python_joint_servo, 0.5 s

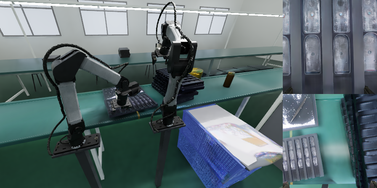R joints -14 77 99 -85 -7 -12, 274 -299 308, 46 1 -89, -1 -100 -2, 93. L joints -69 95 57 -50 -24 -76, 165 13 49, 39 12 -91, 14 -99 -7, 78. Camera -446 49 509, 83 -25 -50, -28 -96 0
right.servo_j([-0.243, 1.352, 1.725, -1.478, -0.122, -0.206])
right.gripper.move(0.093)
left.servo_j([-1.203, 1.659, 0.990, -0.866, -0.421, -1.320])
left.gripper.move(0.078)

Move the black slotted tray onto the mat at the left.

left.servo_j([-1.207, 1.641, 1.030, -0.883, -0.438, -1.332])
left.gripper.move(0.071)
